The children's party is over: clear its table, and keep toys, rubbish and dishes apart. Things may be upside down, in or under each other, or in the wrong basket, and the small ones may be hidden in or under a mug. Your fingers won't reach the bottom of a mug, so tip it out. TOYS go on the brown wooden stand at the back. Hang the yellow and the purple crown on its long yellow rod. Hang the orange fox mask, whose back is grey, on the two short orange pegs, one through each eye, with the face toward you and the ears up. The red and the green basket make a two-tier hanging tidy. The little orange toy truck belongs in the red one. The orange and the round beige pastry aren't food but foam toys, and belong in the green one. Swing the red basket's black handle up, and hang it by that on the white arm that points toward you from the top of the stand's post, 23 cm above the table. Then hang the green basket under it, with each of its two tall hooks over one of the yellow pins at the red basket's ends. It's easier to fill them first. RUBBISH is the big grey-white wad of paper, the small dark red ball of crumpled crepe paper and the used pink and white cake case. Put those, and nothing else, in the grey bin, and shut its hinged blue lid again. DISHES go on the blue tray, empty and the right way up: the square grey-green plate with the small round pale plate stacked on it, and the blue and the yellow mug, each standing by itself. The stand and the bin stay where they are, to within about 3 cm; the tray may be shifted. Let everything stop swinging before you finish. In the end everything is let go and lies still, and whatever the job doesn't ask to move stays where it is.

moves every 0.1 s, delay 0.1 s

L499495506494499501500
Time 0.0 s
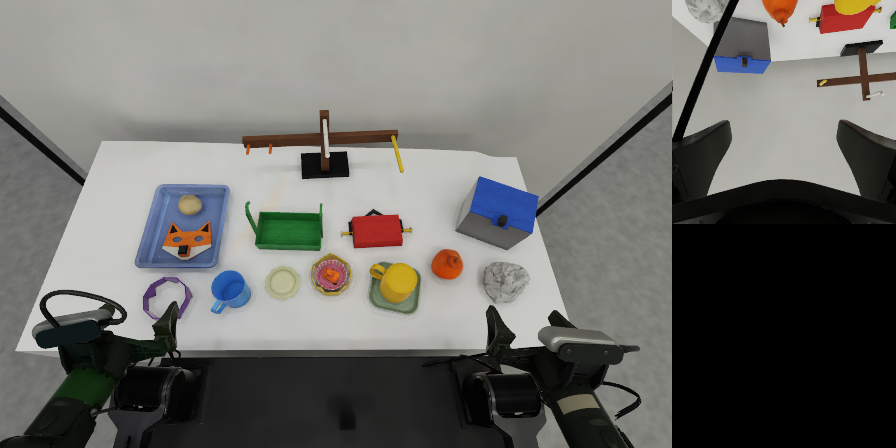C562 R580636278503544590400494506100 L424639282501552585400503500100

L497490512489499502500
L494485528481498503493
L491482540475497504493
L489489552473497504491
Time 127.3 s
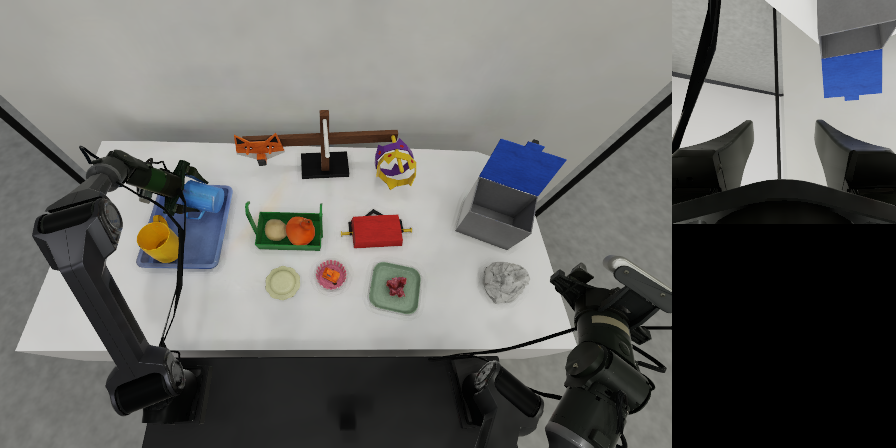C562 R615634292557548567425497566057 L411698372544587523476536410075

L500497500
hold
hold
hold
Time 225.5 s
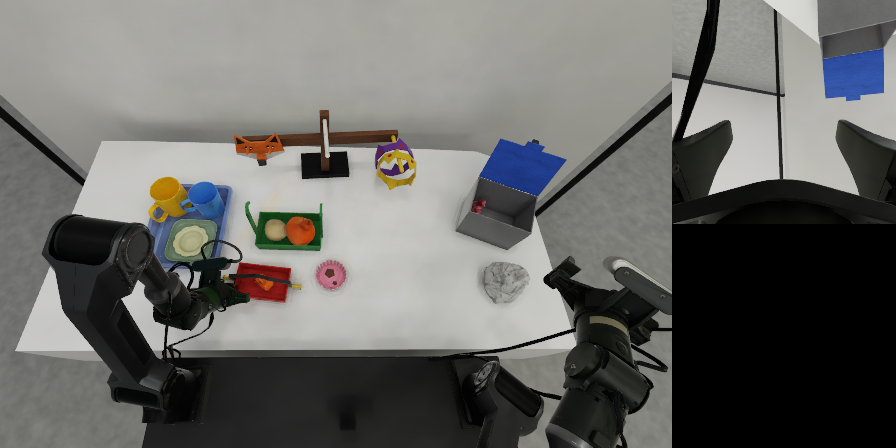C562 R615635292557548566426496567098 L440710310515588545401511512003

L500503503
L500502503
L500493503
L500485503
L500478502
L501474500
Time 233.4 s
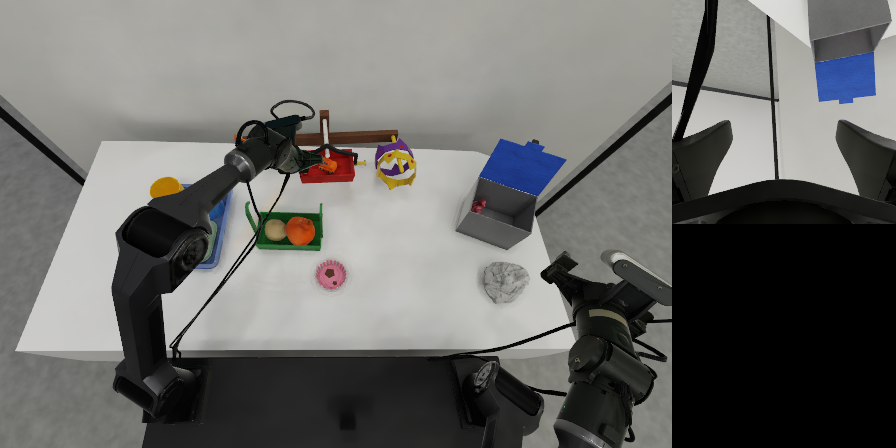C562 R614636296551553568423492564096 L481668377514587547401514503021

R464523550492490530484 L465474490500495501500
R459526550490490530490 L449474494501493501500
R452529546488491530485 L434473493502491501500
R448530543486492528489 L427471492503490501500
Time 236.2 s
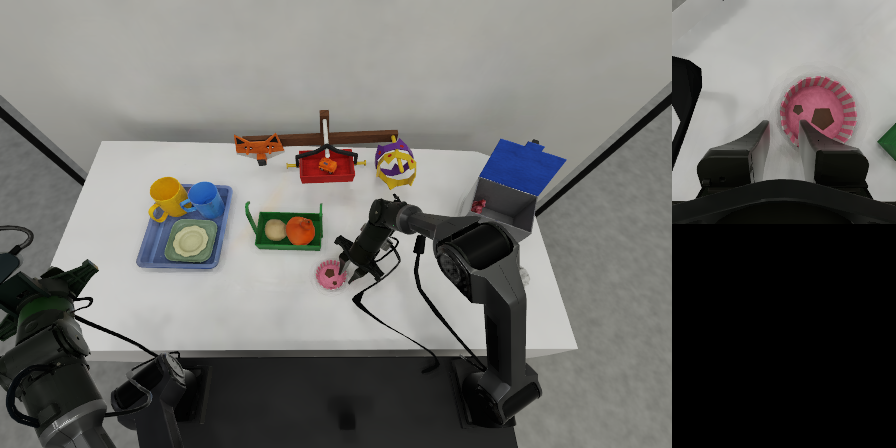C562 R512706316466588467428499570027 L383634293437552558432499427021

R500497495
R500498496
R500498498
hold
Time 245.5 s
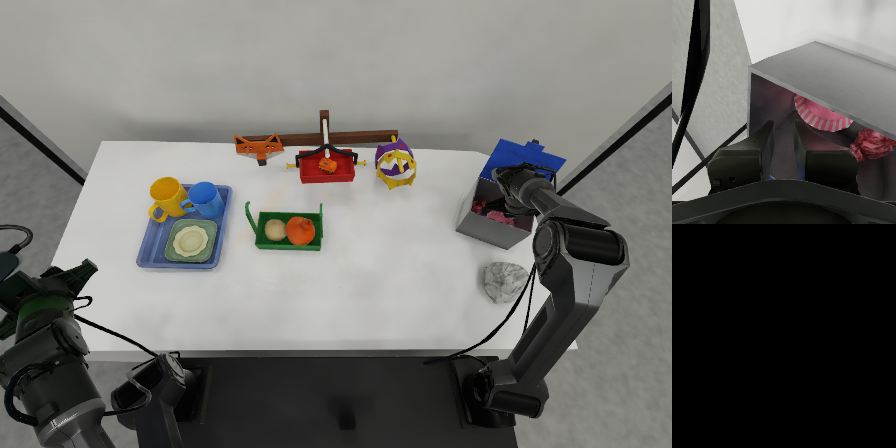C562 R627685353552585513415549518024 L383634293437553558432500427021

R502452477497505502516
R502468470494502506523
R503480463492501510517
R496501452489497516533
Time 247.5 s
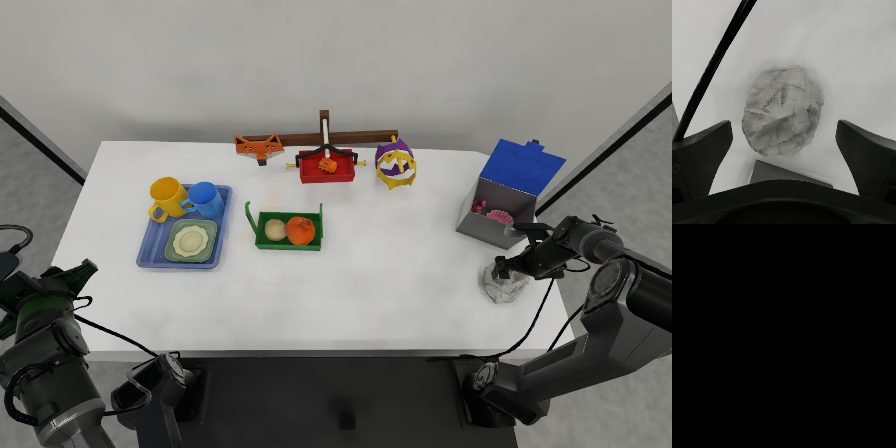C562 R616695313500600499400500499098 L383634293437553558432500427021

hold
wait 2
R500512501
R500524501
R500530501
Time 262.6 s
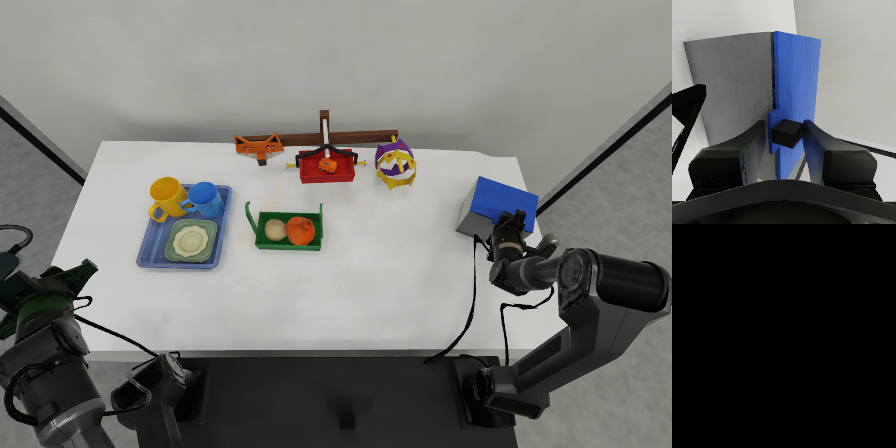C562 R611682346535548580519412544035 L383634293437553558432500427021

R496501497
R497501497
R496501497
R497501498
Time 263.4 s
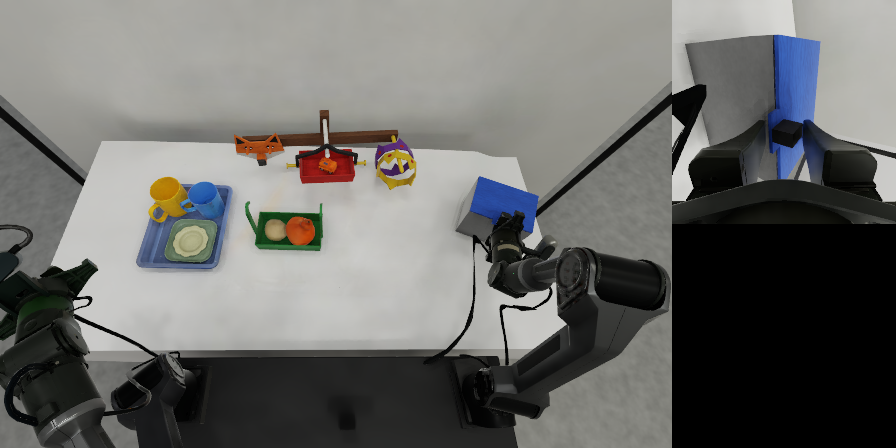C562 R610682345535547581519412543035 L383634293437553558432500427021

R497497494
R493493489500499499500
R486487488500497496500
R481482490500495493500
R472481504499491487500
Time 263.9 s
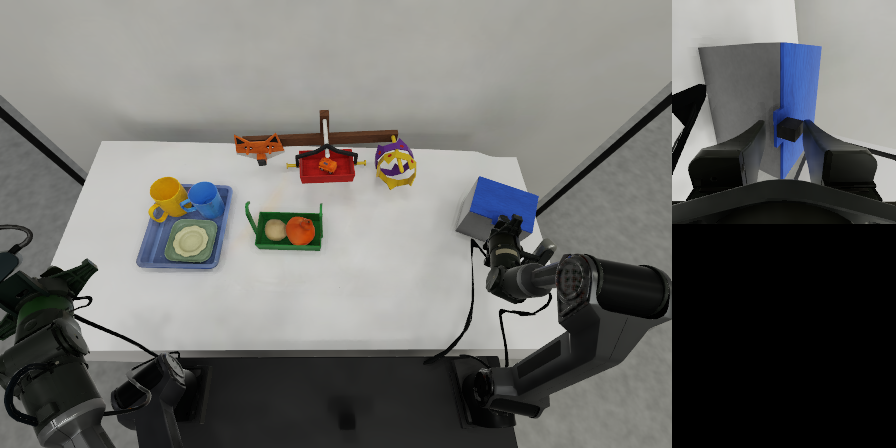C562 R607681342534547581516412544035 L383634293437553558432500427021

R465482516499487483500
R453483526498483478500
R445480533499481475500
R437481531500480473500
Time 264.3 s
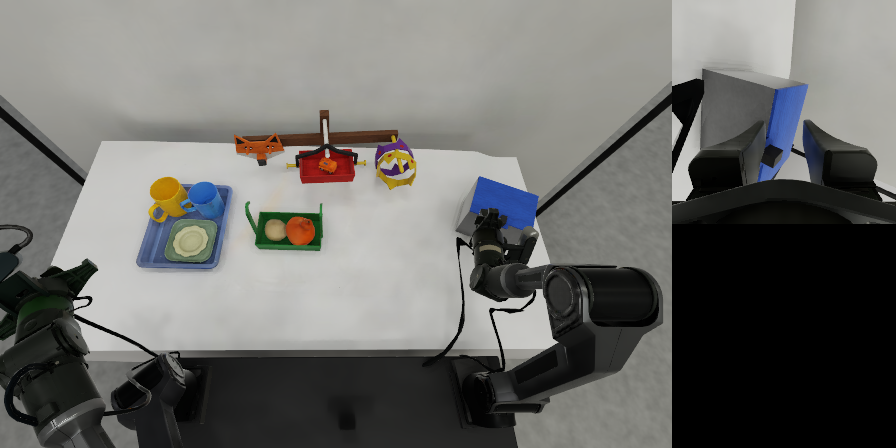C562 R591676348528542586488413547035 L383634293437553558432500427021

R434485527499480472500
R431489520499481472500
R429490516500482472500
R428493509500483473495
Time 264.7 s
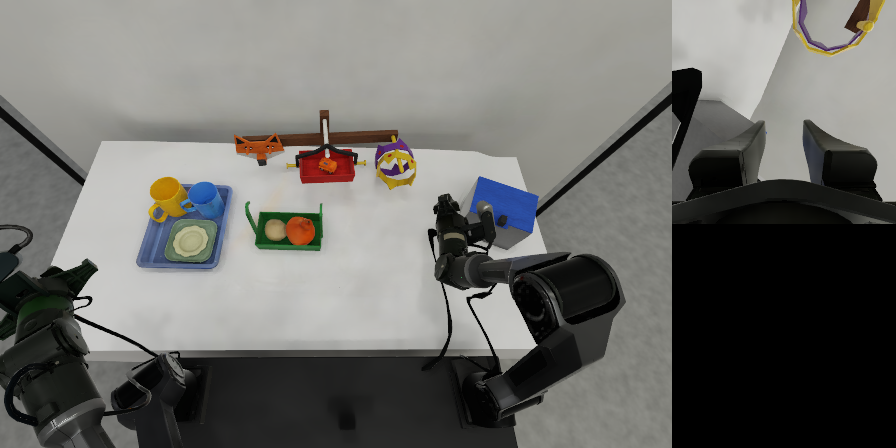C562 R570673354519538591456421542035 L383634293437553558432500427021

R427494504500484473495
R427498497500484472500
R428501492500485472500
R429506487500485472500
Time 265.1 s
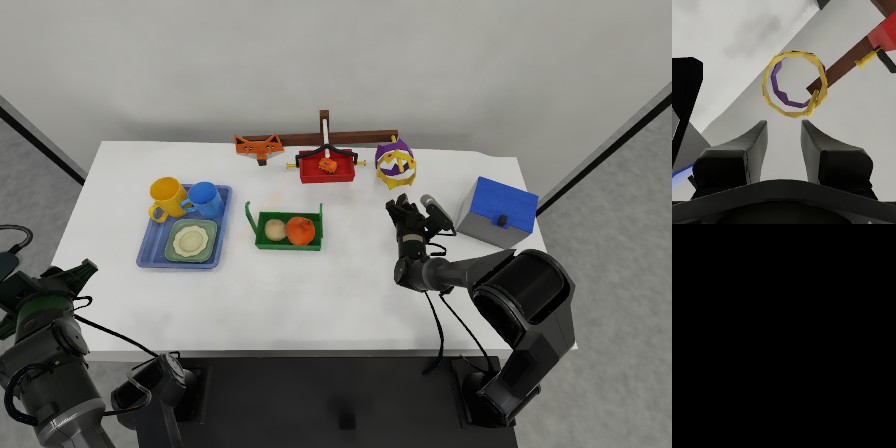C562 R545673354511534593426440531031 L383634293437553558432500427021

R430509483500486472500
R432514479499487472500
R433518477499487472500
R438523477499489474500
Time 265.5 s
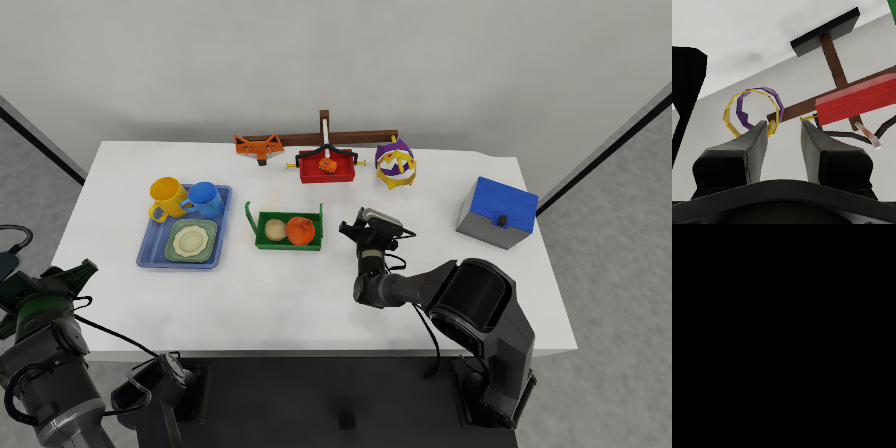C562 R519679346504533594405472514031 L383634293437553558432500427021

R442526478499490476500
R451528485499493482500
R459527493500495486500
R468522498500497491500
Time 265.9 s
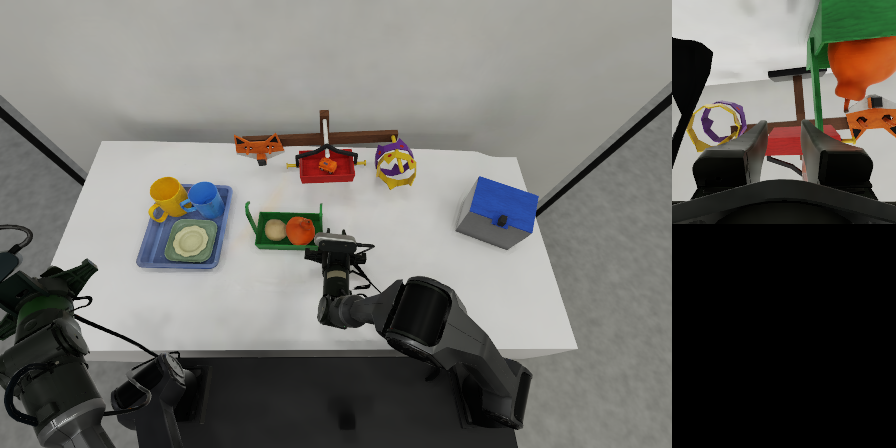C562 R503689339502534594400493504031 L383634293437553558432500427021

R475517500500499494500
R484508501501499497500
R491501502
R495497502
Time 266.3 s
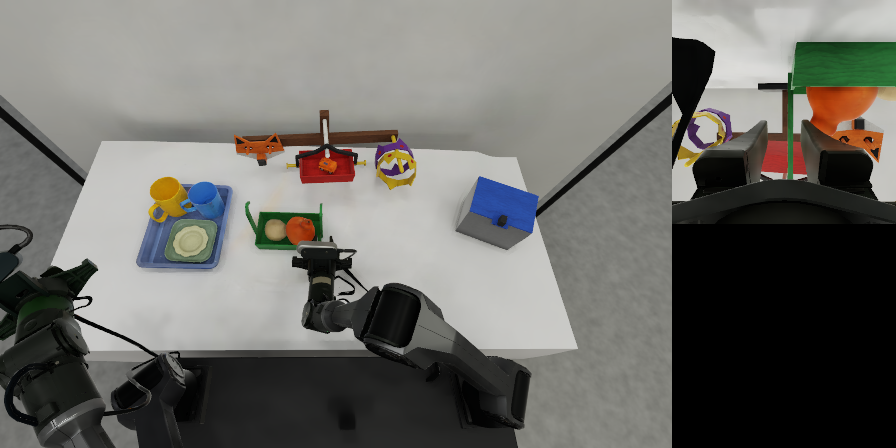C562 R497696338503535594400501503031 L383634293437553558432500427021

R495495503
R495495503
R495496503
R496497502
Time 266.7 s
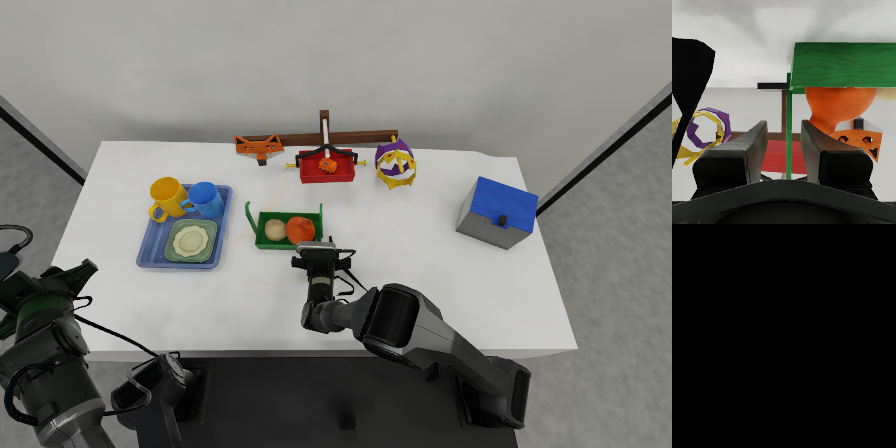C562 R496695339503534594400501503031 L383634293437553558432500427021

R497498501
R499499501
hold
hold
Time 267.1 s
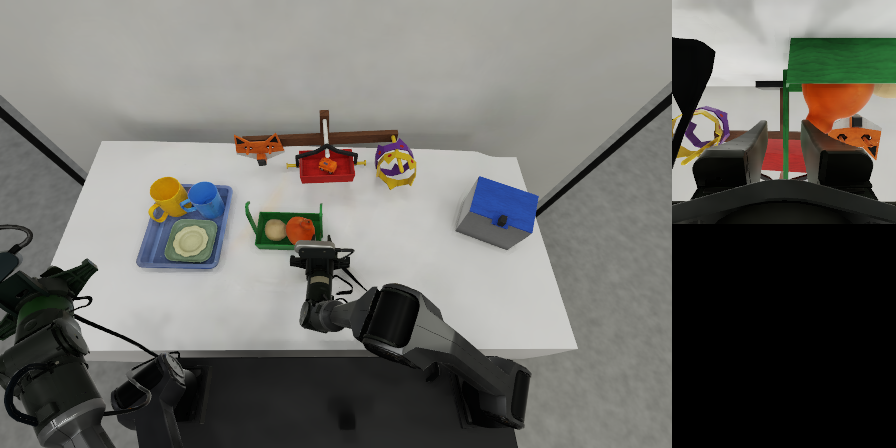C562 R496695339503534594400500503031 L383634293437553558432500427021

R499504512
R499507524
R500509528
R502510527
R501508516498500500469
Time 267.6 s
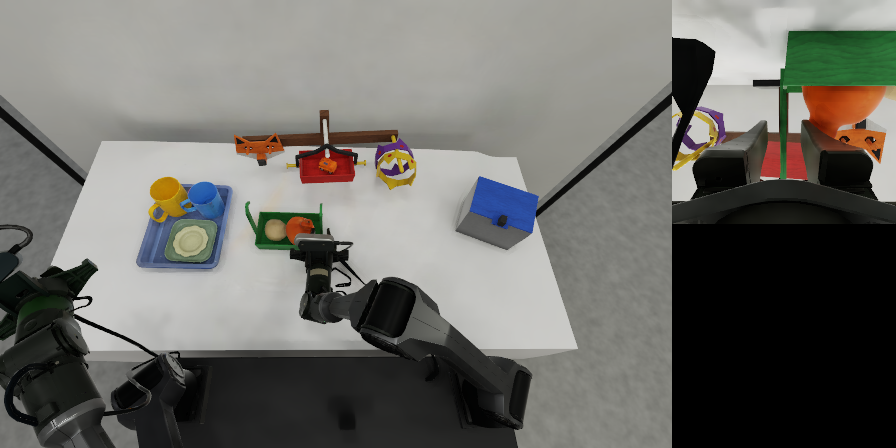C562 R496697346503532595400501503031 L383634293437553558432500427021

R499506508498499500469
R499504503498499500484
R499503502498499501495
R499503501498499501495
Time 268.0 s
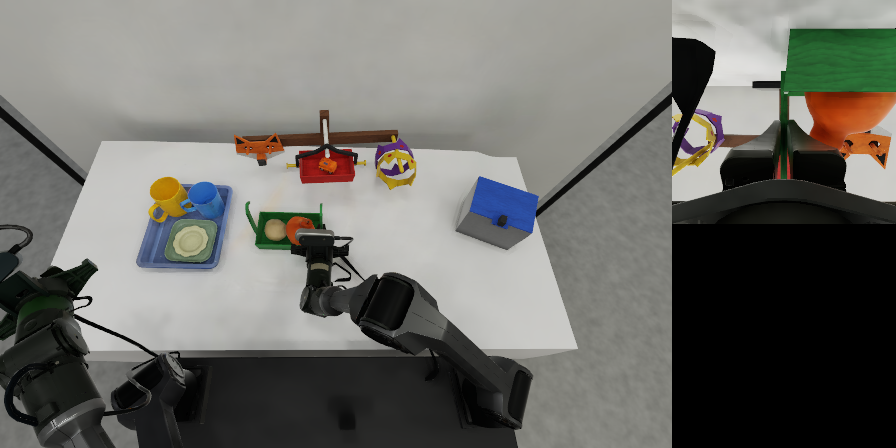C562 R496697348503532595400501503006 L383634293437553558432500427021

R500503501498499501494
R500495501
R500486500
R501478500
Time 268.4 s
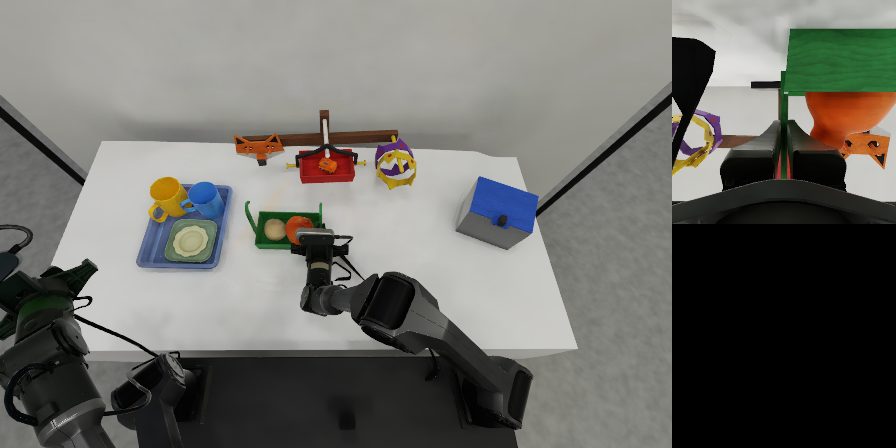C562 R495697348502533594400501502006 L383634293437553558432500427021

R502471499
R503475500
R504482501502503502494
R504490500501503501494
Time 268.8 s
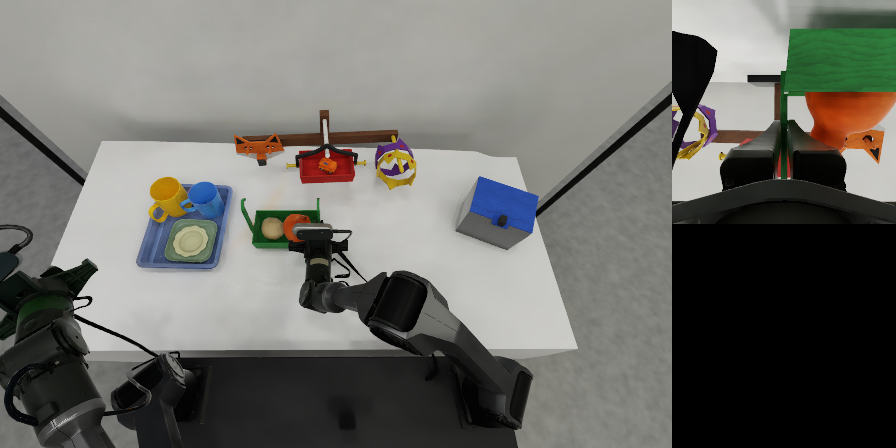C562 R494692348501535594400502500006 L383634293437553558432500427021

R504492500501502501494
R503491500502502502494
R502491500502502502494
R503492500502502502494
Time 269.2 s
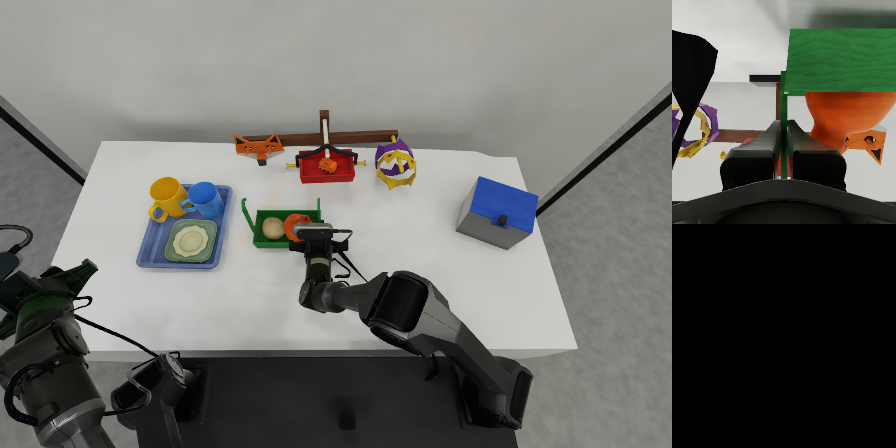C562 R495692348501536593400502501006 L383634293437553558432500427021

R502493500
R502495500
R502497500
hold
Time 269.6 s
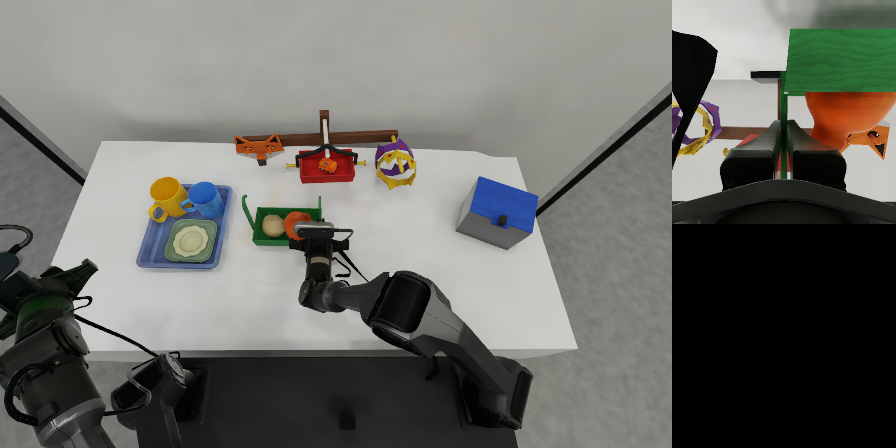C562 R495690348502534594400501502006 L383634293437553558432500427021

hold
hold
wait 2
R504494504500499500494
R510487509500498500494
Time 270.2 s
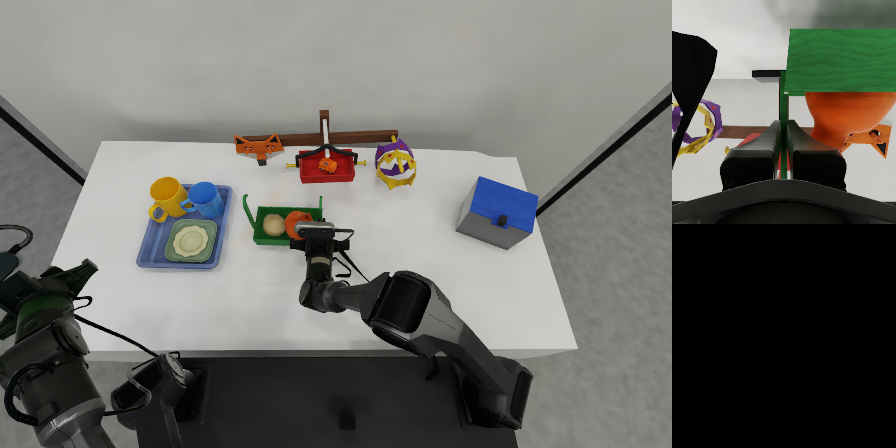C562 R496690348503534594400501502006 L383634293437553558432500427021

R520485519501497501494
R528488527501496501494
R535494534500495501494
R538499536500494501494
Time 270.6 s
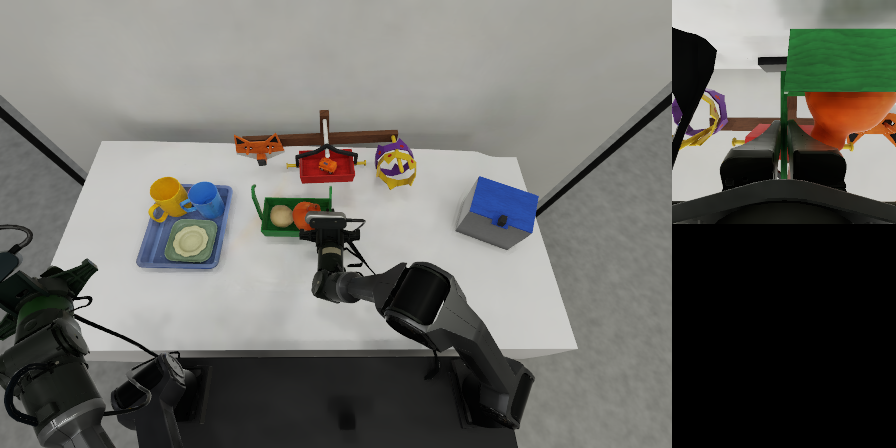C562 R503684354501532595400500501006 L383634293437553558432500427021

R536503535499494501494
R533504532499494501494
R526509526499495501494
R521512522499495500494
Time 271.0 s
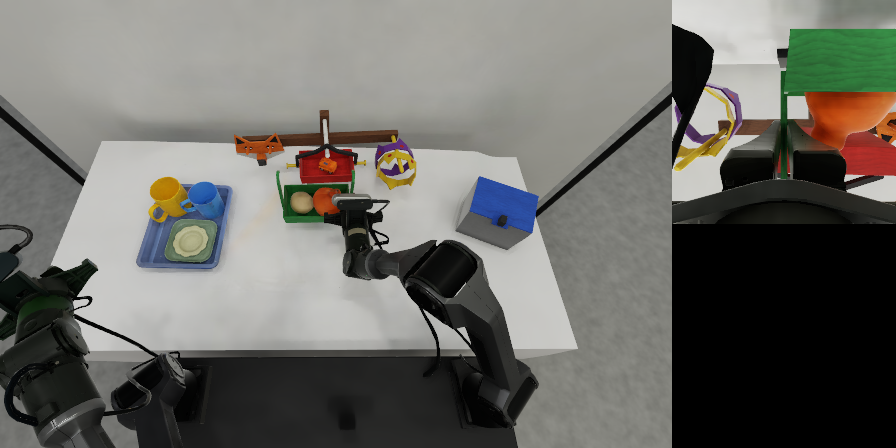C562 R516684365496532595400499496006 L383634293437553558432500427021

R514515515499496500494
R511519510498497499494
R506517504
R503513502
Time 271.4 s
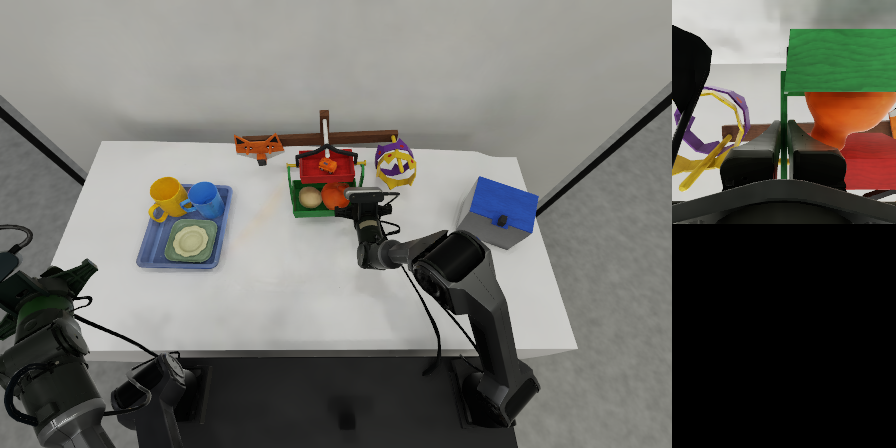C562 R521687371492531595400498493006 L383634293437553558432500427021

R502508501
R502507501
R502507501
R502507501
R502505501
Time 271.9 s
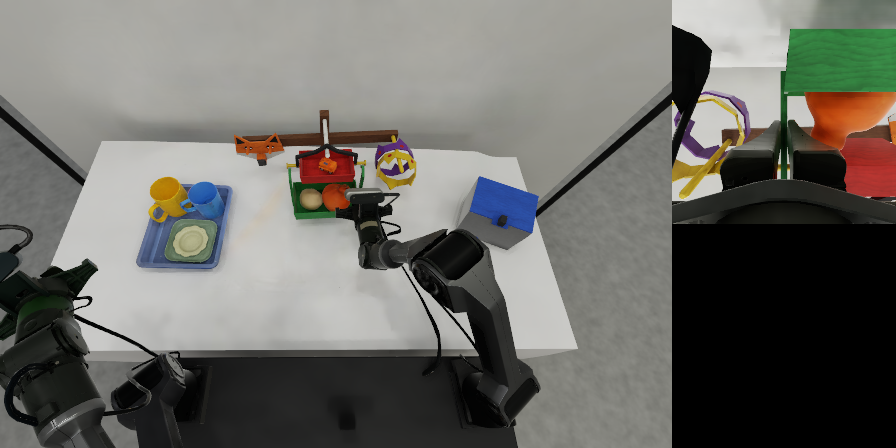C562 R521688371492531595400498492006 L383634293437553558432500427021

R501503501
hold
hold
hold
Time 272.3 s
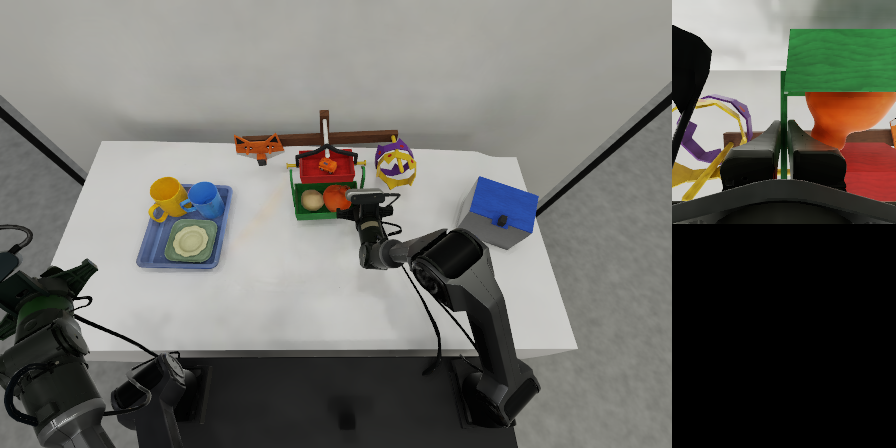C562 R522689371492533594400499492006 L383634293437553558432500427021

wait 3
R500500505
R500500510
R500499514
R499498516
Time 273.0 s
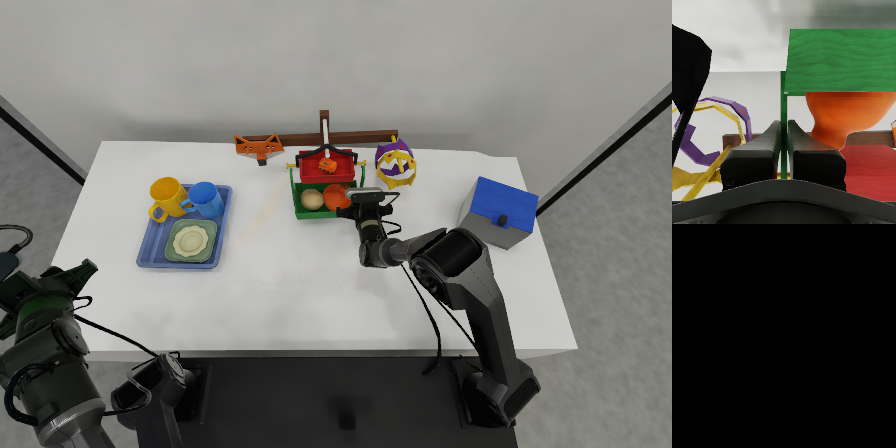C562 R522690372492533594400498492006 L383634293437553558432500427021

R499498516501501500494
R498499515
R498503514
R499506513
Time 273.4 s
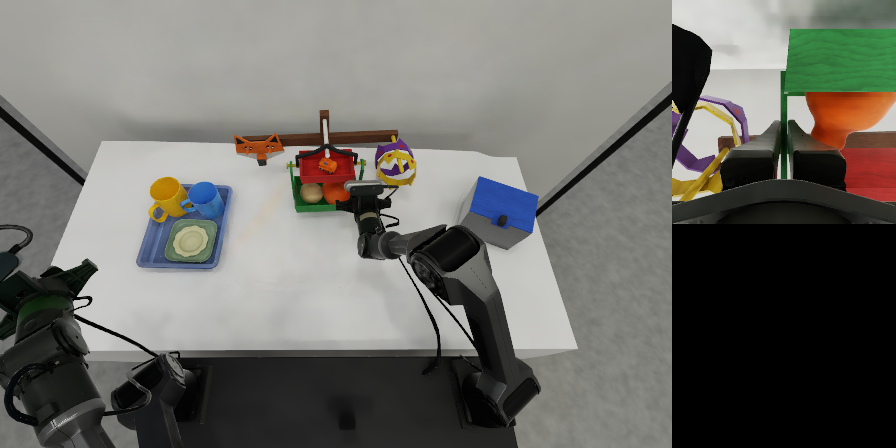C562 R521690377492532594400497493006 L383634293437553558432500427021

R500509510
R500510507
R500506504
R499501502
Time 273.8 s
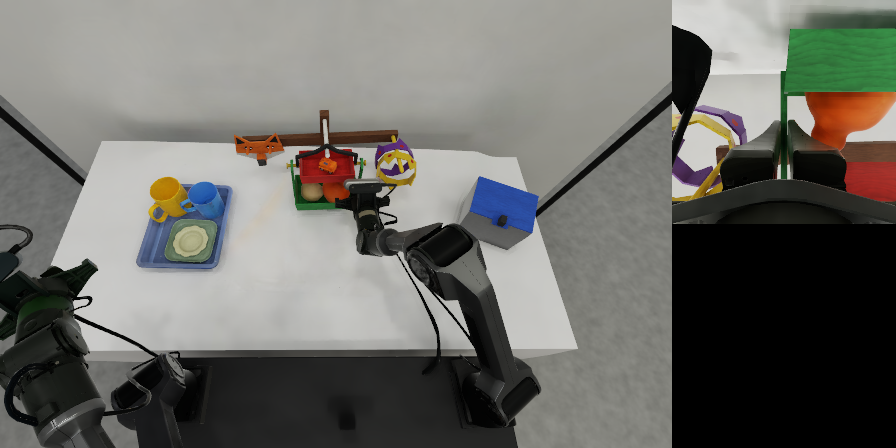C562 R521693380493533594400498493006 L383634293437553558432500427021

R499498501501499500514
R499497501501500500514
R500497501501500500511
hold
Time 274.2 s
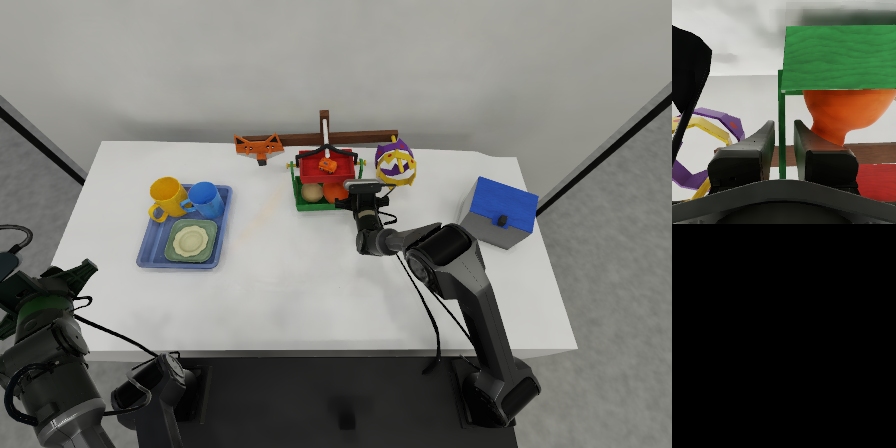C562 R521694381492533594400497493018 L383634293437553558432500427021

hold
hold
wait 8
R501499491
R502496481
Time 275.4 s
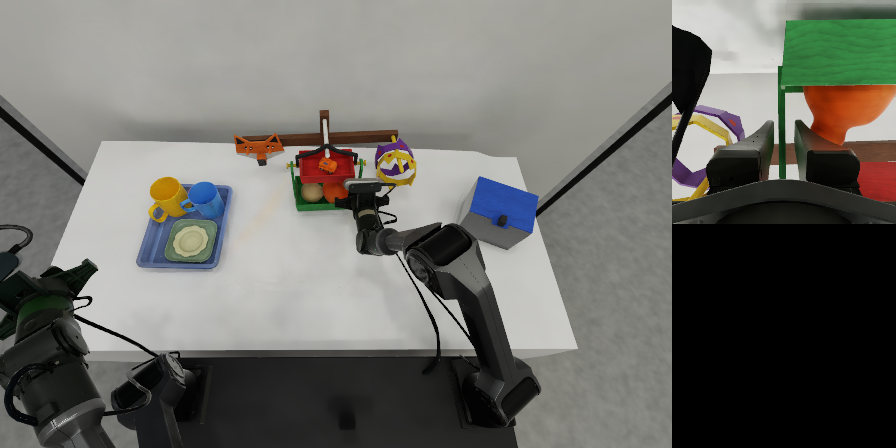C562 R521693381493532595400498493019 L383634293437553558432500427021

R504492475 L500500500500500500520
R504489473499500501500 L500500500500500500520
R511479476498500503508 L500500500500500500530
R520471480498500504508 L500500500500500500522
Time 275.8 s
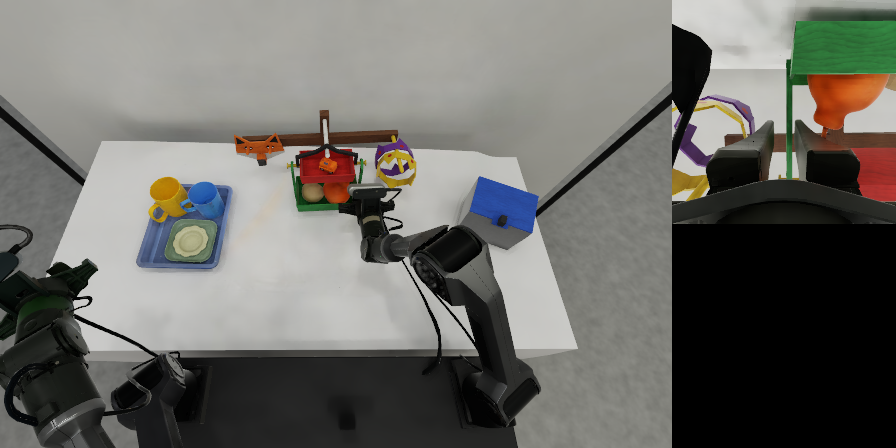C562 R524689374493532595400499493020 L383634293437553558432500427045

R531459486498500507514 L500500500500500500530
R540452490497500509510 L500500500500500500521
R545450492496501510515 L500500500500500500530
R546450491495501510511 L500500500500500500521
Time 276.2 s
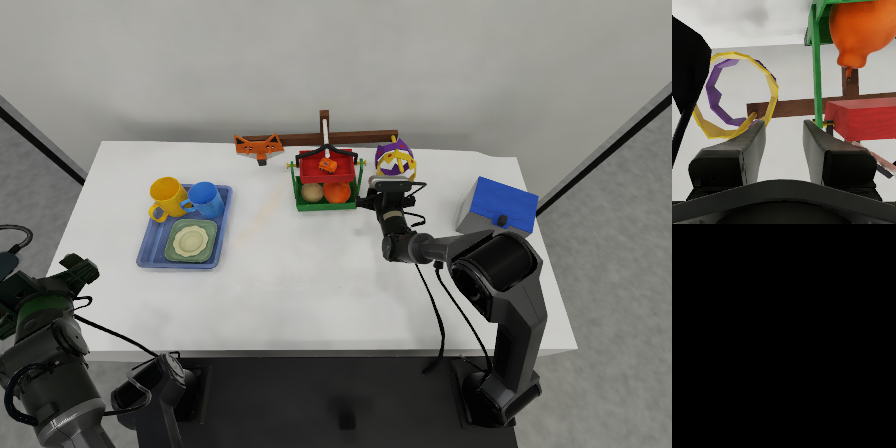C562 R537669370492530595401490495040 L383634293437553558432500427089

R548452487495501509515 L500500500500500500510
R550454484495501508511
R553458479495503506516
R556462475494504504511
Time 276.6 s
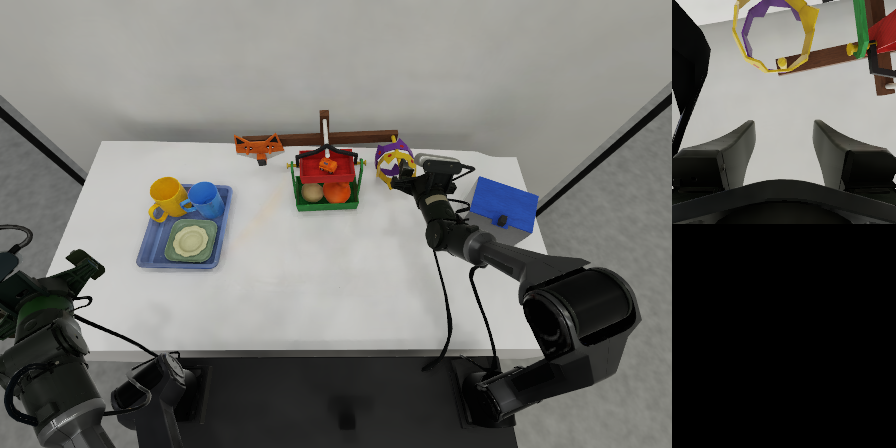C562 R552652367492530595402480498057 L383634293437553558432500427099

R558468470494507502515
R559472466493508501511
R559478460493510499516
R558481455492510499511
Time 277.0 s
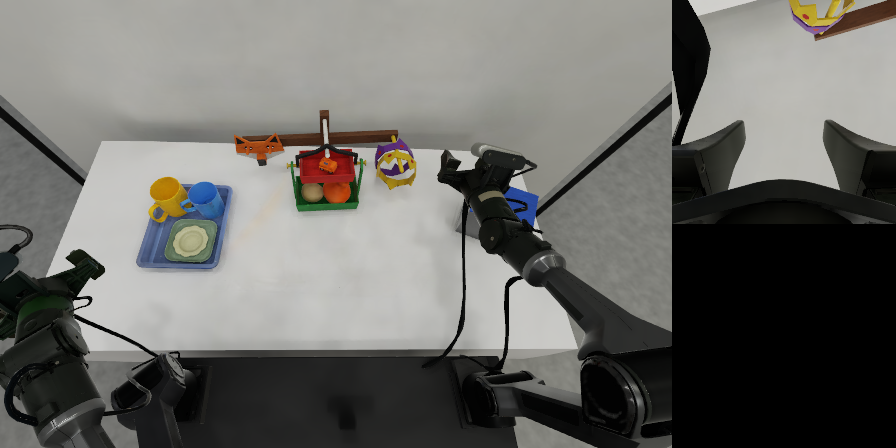C562 R573636358500532595403478508076 L383634293437553558432500427099

R555486449492511498515
R553490445492512498511
R548496439491513497511
R544501435491513497506
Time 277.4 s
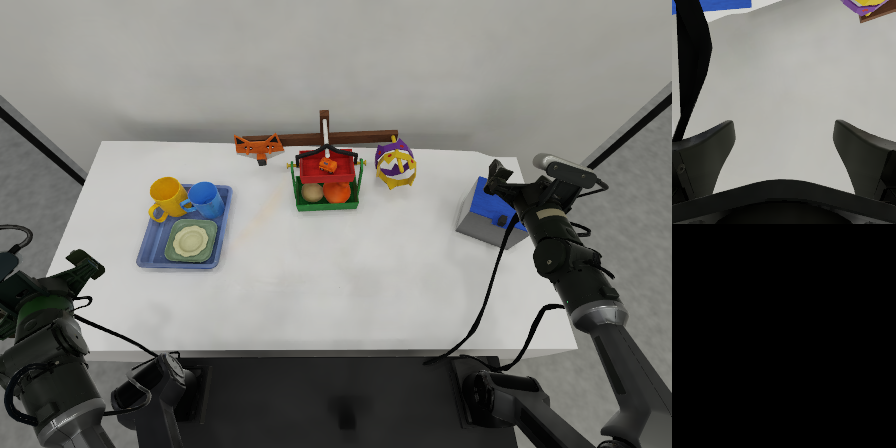C562 R593628341515535592405480523094 L383634293437553558432500427099

R538508432490515497500
R533512430490516497500
R528518430489518499500
R525523431489519499500
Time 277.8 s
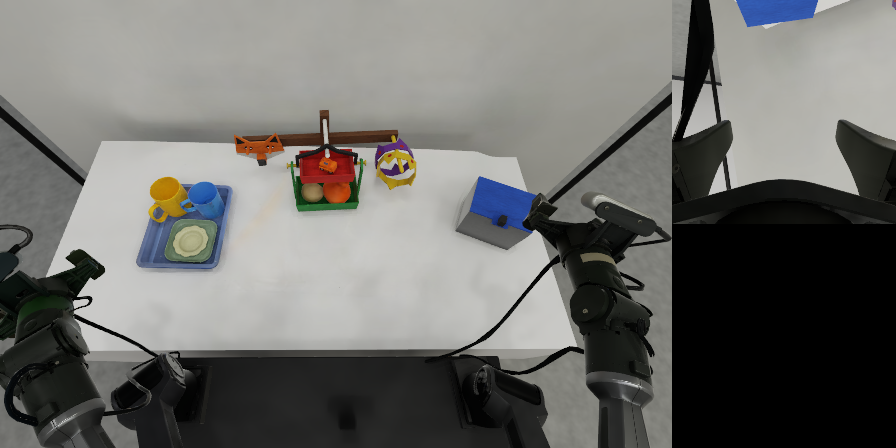C562 R607626318534540585410487542098 L383634293437553558432500427099

R519525439490518500500
R515526446490517500500
R510521459492513501500
R507519468493511502500
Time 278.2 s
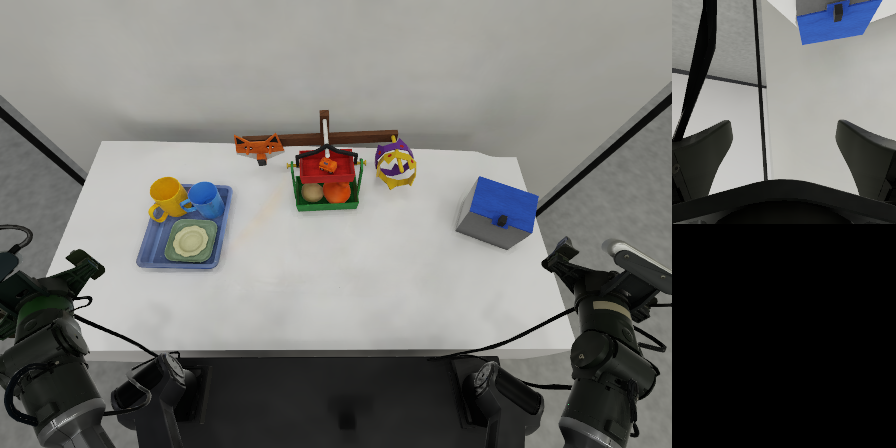C562 R614631298552544573420494560098 L383634293437553558432500427099

R503514482495506502500
R500511492497502502500
R499508497497500502500
R499507499497500502500
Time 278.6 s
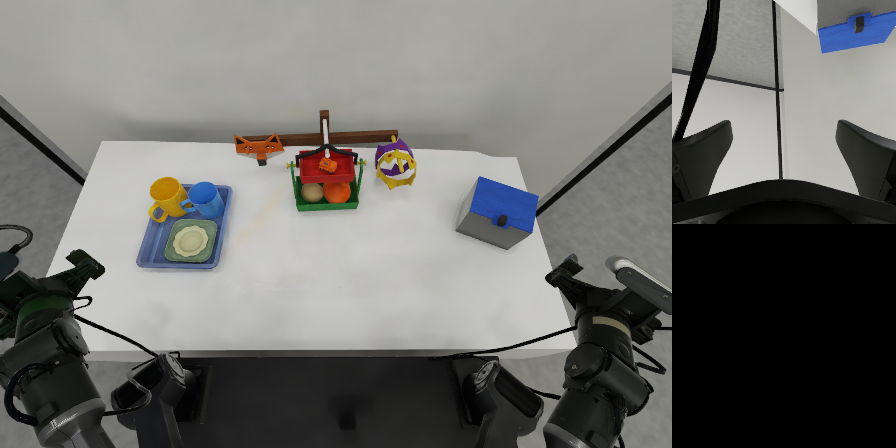C562 R616633292558545568425497566098 L383634293437553558432500427099

R498506500498500503500
R498506500498500503500
R498505500
R499504501
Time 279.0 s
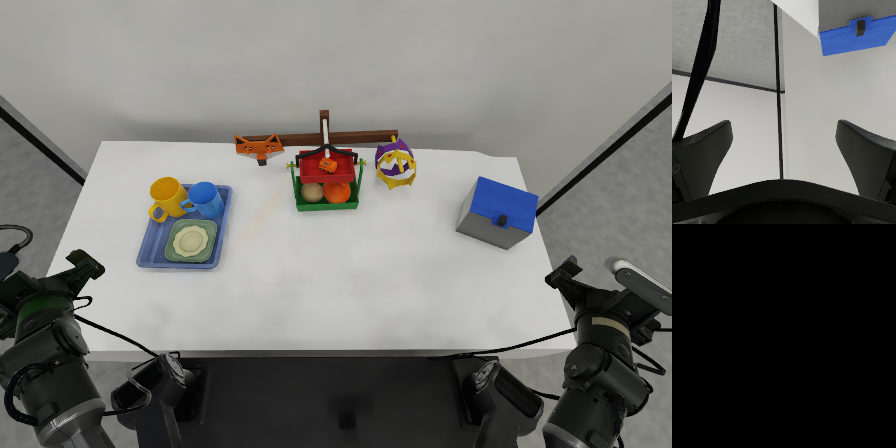C562 R616634292558547567426496567098 L383634293437553558432500427099

R499503501
hold
hold
hold
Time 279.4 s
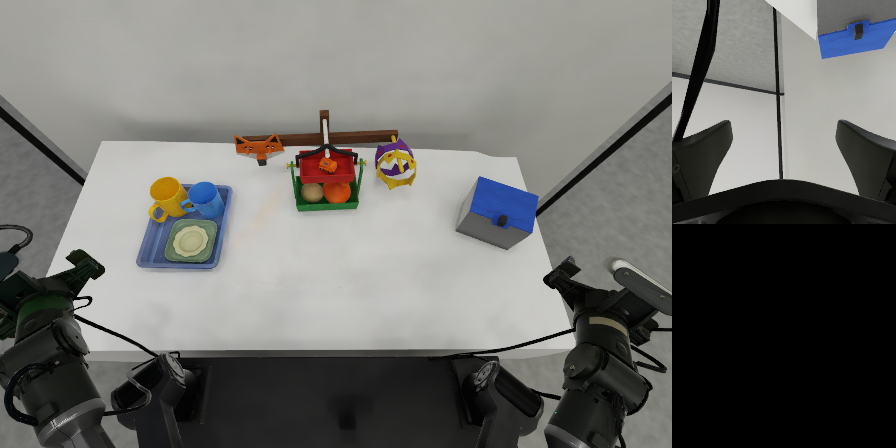C562 R615635292557548567426496567098 L383634293437553558432500427099

hold
hold
hold
hold
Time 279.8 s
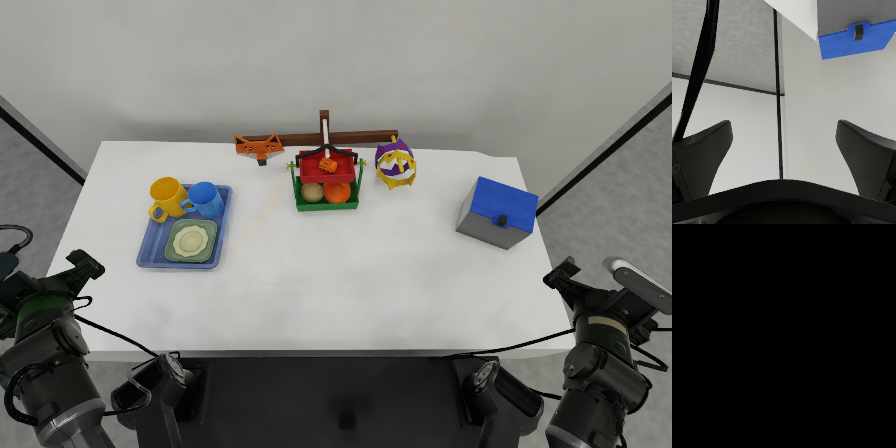C562 R615635292557548566426496567098 L383634293437553558432500427099

hold
hold
hold
hold
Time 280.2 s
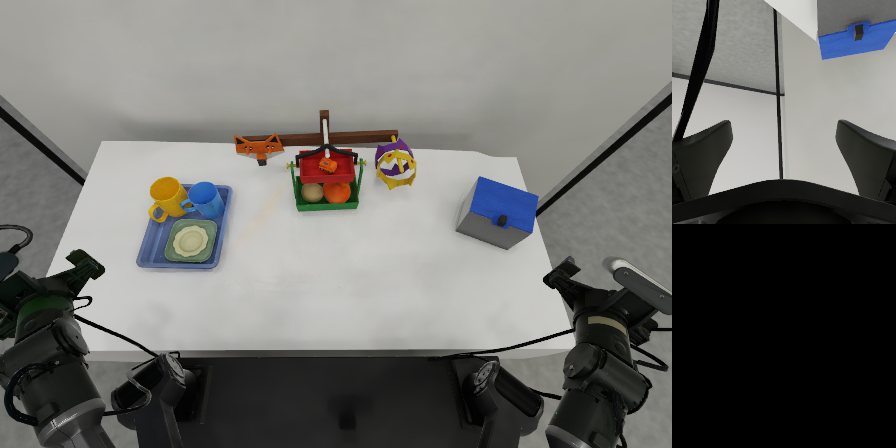C562 R615635292557548566426496567098 L383634293437553558432500427099

hold
hold
hold
hold
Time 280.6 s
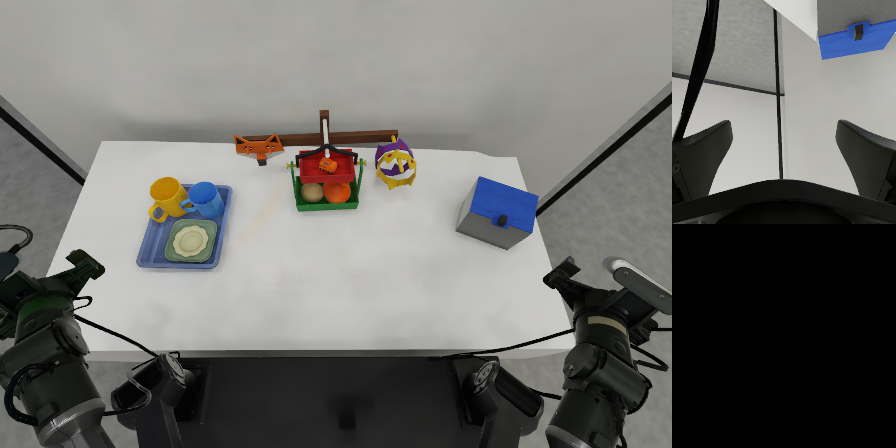C562 R615635292557548566426496567098 L383634293437553558432500427099

hold
hold
hold
hold
